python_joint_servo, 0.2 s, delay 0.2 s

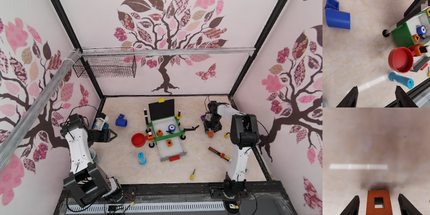R joints 2 120 86 -62 0 -2, 362 -296 27, -10 -1 -99, 5 -100 0, 61. L joints 30 76 70 -77 38 37, 252 335 205, 40 -46 -79, -24 -89 40, 54. Camera -125 60 888, 64 -1 -77, -3 -100 -1
right.servo_j([0.041, 2.095, 1.504, -1.088, 0.006, -0.029])
right.gripper.move(0.061)
left.servo_j([0.531, 1.323, 1.226, -1.340, 0.656, 0.647])
left.gripper.move(0.054)

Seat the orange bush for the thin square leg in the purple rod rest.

right.servo_j([0.041, 2.096, 1.504, -1.084, 0.006, -0.029])
right.gripper.move(0.058)
